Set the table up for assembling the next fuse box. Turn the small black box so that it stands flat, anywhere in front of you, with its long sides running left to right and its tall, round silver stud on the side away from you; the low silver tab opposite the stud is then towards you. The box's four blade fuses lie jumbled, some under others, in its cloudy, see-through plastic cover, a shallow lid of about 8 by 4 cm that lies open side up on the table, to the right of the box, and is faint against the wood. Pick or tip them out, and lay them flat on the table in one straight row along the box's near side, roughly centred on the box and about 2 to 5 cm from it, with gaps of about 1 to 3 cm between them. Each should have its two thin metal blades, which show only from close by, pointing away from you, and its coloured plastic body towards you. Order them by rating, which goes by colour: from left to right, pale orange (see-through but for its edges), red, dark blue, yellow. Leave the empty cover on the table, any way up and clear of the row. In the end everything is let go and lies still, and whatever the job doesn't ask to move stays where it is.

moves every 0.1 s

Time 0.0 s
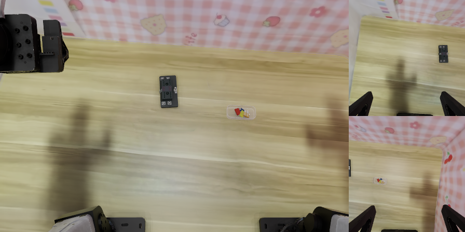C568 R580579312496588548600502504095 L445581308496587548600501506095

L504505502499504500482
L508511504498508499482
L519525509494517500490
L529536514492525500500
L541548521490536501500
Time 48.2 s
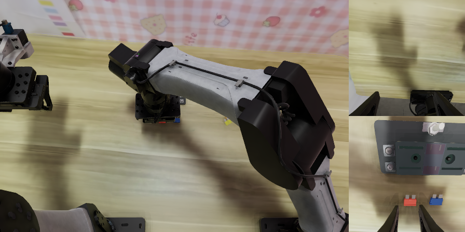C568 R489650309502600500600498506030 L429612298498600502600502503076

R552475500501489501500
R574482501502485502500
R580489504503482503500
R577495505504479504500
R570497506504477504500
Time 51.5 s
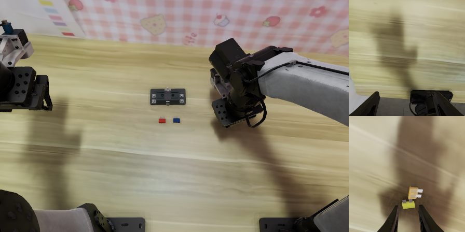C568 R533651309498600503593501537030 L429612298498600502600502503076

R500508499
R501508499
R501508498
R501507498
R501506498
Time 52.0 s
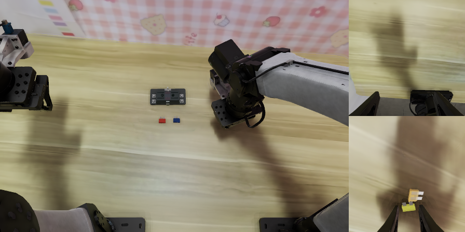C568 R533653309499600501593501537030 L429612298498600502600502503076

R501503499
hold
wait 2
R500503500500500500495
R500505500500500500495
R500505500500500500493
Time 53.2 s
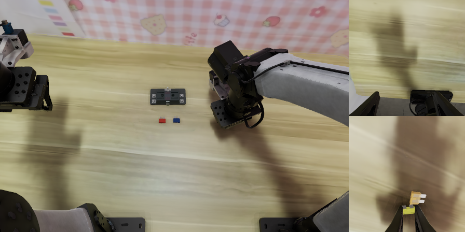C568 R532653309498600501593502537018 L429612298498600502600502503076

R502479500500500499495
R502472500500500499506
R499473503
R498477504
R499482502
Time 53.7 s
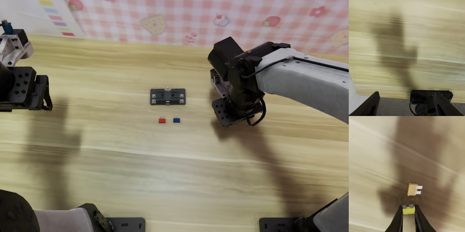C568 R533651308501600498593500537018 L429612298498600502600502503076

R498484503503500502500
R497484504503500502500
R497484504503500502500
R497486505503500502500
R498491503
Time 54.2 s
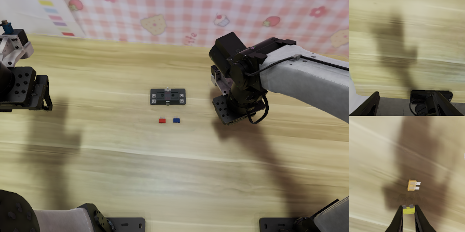C568 R533647309499600501593500537018 L429612298498600502600502503076

R499497501
hold
hold
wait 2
R491499501500505500500
R482497501500510500500
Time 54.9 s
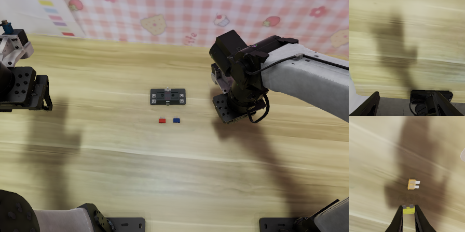C568 R532645310499600502593501536018 L429612298498600502600502503076

R464495501500520500500
R451497499498527500500
R446506497497533499500
R448512496496537498500
R462520495495533498500
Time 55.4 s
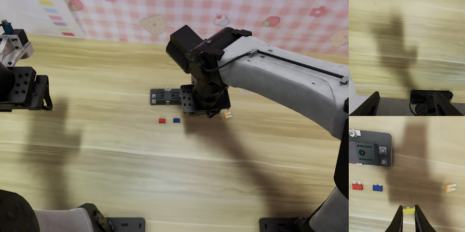C568 R511643312497600504600502508018 L429612298498600502600502503076

R475525495496527498500
R490528495496519498500
R496528497498512498500
R497525498499506499500
R498524497498503499500
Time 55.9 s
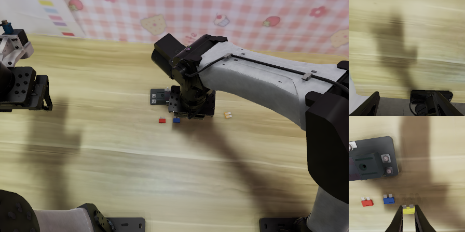C568 R507648312498600504599502490018 L429612298498600502600502503076

R500521495498502498500
R501519494497501498500
R502517493497501498500
R503517493497501498500
R503517493497500497500
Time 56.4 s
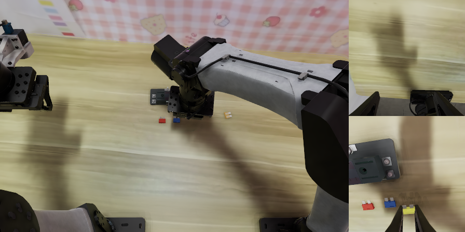C568 R507649312498600504599502489018 L429612298498600502600502503076

R503516492497500497500
R502514493497500498500
R501508496
R500503499
hold
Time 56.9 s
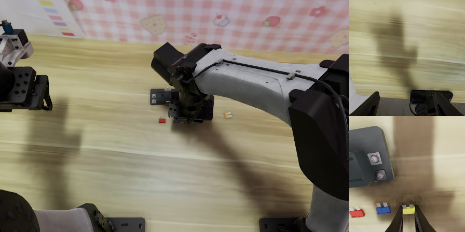C568 R507653310500600501599500489018 L429612298498600502600502503076

hold
hold
hold
R501499500500500500518
R501500500500500500518
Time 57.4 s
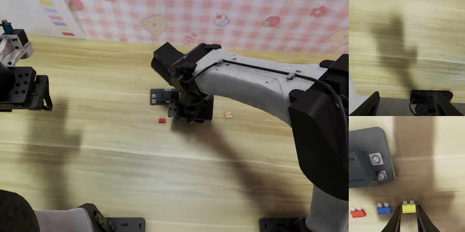C568 R507653310500600501599500488030 L429612298498600502600502503076

R501500500500500500511
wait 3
R500498500
R500497500
R500489500
R500480500
R506472502500509500500
R511465505501517501500
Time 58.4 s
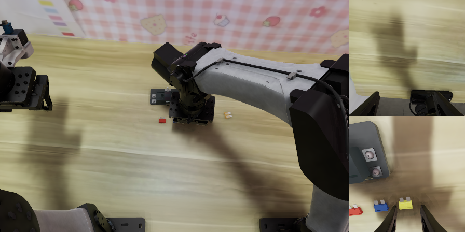C568 R508652309502600499599498486035 L429612298498600502600502503076

R524467508502535501500
R537471509503549501500
R548480510503562501500
R553488507501569500500
R547497507501566500500
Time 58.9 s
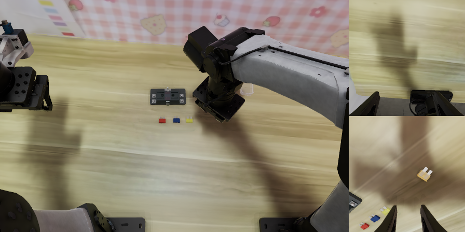C568 R525646313503600499571497429035 L429612298498600502600502503076

R539502508502562500500
R525508507503545501500
R514512507504530501500
R504510507505517502500
R500509507504509502500
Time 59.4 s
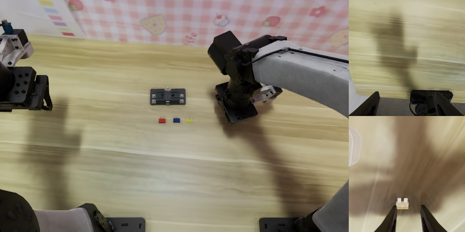C568 R535652313503600498532497405035 L429612298498600502600502503076

R499505507504505501500
R500503506503503501500
R501502504
R502501502
R502500502
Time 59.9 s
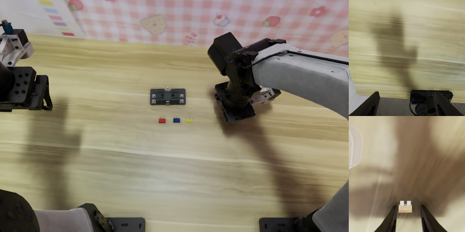C568 R534653315502600501529500404035 L429612298498600502600502503076

R502499501
R502499501
R502499500
hold
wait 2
R501502500500500499495
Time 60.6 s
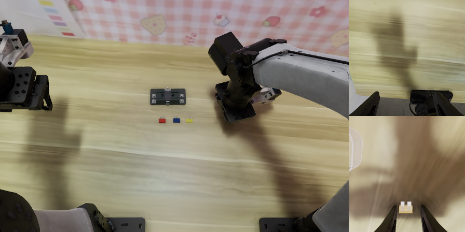C568 R534653315501600501528500404034 L429612298498600502600502503076

R501505500500500499495
R501504500500500499489
R501504500500500499489
R501504500500500499489
R501504500500500499489
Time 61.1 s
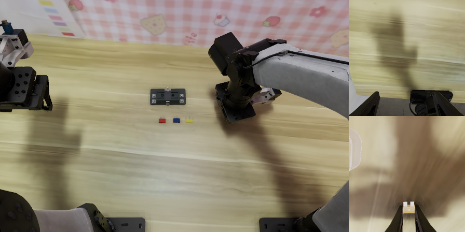C568 R534653315501600501528500404018 L429612298498600502600502503076

R501498500500500499491
R501493500500500499492
R498481500500497499495
R495469500500495499495
R476466500500482500505
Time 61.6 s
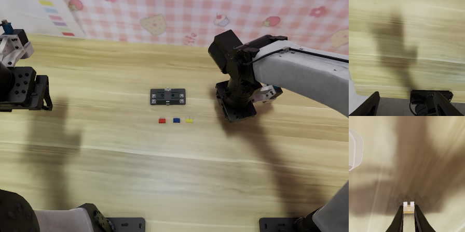C568 R534651315502600499529499404017 L429612298498600502600502503076

R459468500501470500500
R435477495501453500500
R423489491499442499500
R418499489498435497500
R417500489498431497500
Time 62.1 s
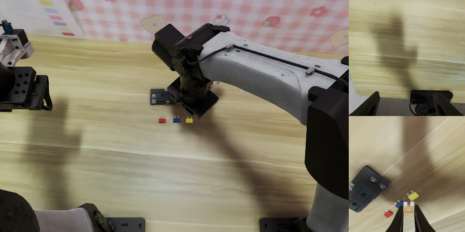C568 R504645314500600502579501438017 L429612298498600502600502503076

R423500491499434498500
R429500492499437499500
R451506492499450498500
R467511492499462497500
R487515492498476497500
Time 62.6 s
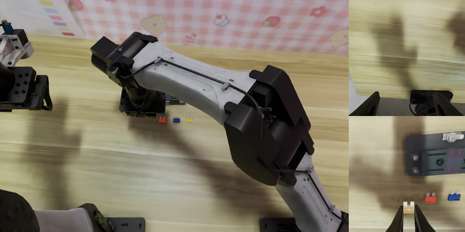C568 R479648312499600502600501497017 L429612298498600502600502503076

R494515496499486498500
R496512498500492499500
R496511499501494500500
R496510498500496500500
R497508498500496500500
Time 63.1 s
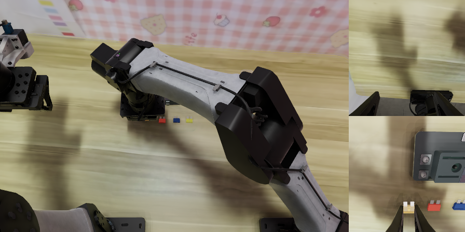C568 R479652311500600501600500504017 L429612298498600502600502503076

R496505499500497500500
R496504498500497500500
R496504498500497500500
R496504498500497500500
R496503498
R496501499
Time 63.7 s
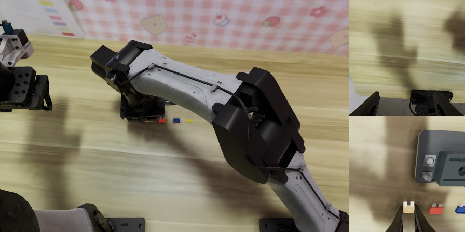C568 R479653311501600501600499506017 L429612298498600502600502503076

R497499499
R497499500
R498499501
R499498501
R499499501
R499499501
R499499501
R499499501
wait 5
R500499500500500500514
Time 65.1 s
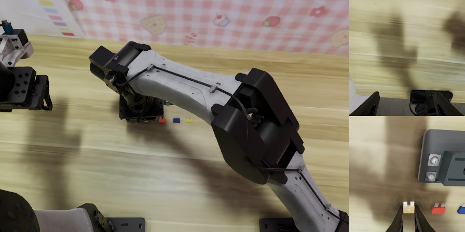C568 R478653311500600501600500507019 L429612298498600502600502503076

R500499500500500500512
R500500500500500500507
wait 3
R501499499
R501498499
R501489499
R501479499
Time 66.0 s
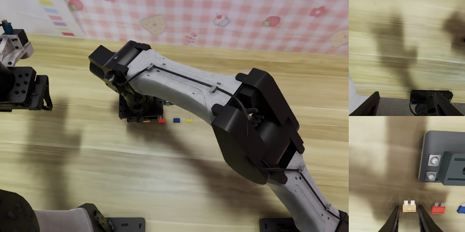C568 R478652311500600501600500507029 L429612298498600502600502503076

R505470499
R511466498
R528469496
R541467496
R558462496
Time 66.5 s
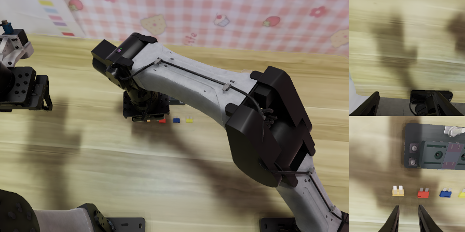C568 R485646309503600499600497508029 L429612298498600502600502503076

R568460500502501503500
R576461502503500504500
R579463501503499504500
R581466499503498503500
R582467498503497503500
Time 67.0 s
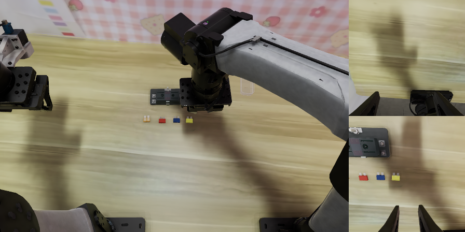C568 R517633310501600500600499504029 L429612298498600502600502503076

R580470496502496502500
R578472494501495501500
R569476491500494500500
R563480488499494500500
R546485487499494500500
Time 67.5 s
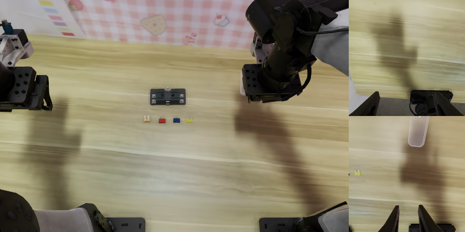C568 R545623312499600502600501503029 L429612298498600502600502503076

R534489487499494500500
R518493488499495500500
R509496489499496500500
R505497490
R504497490
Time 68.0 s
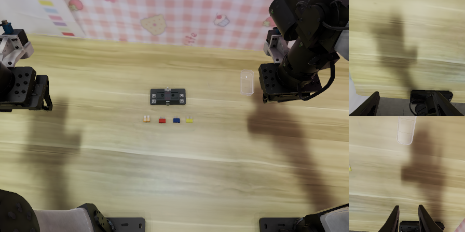C568 R551622311499600502600501507029 L429612298498600502600502503076

R504497490
R504497492
R502497496
hold
hold
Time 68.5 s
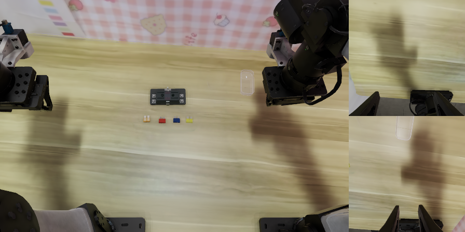C568 R552620308499600502600501508029 L429612298498600502600502503076

hold
hold
hold
hold
hold
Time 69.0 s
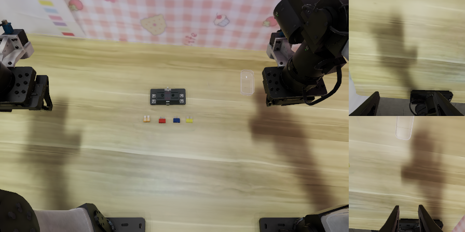C568 R552621308499600502600501508029 L429612298498600502600502503076

hold
hold
hold
hold
hold
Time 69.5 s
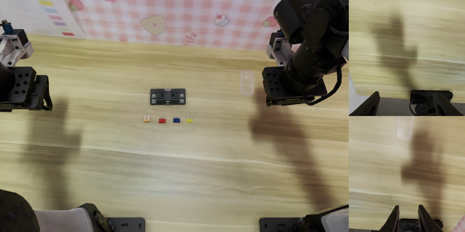C568 R552621308499600502600501508029 L429612298498600502600502503076

done
